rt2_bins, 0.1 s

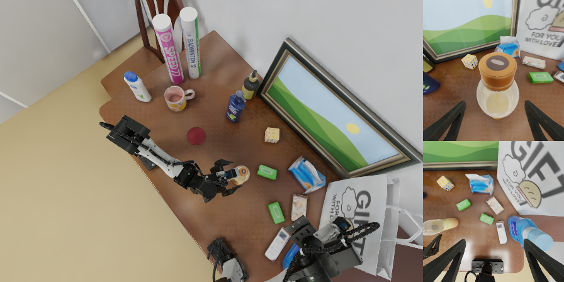R 279 -352 320, 48 1 -88, 2 -100 -1, 94. L 244 -60 147, 85 -34 -39, -39 -92 -4, 94. Camera 88 -95 1083, 18 21 -96, 77 -64 0

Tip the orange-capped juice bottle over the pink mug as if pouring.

0 128 128 128 128 128 128 0 132 128 125 130 129 130 0
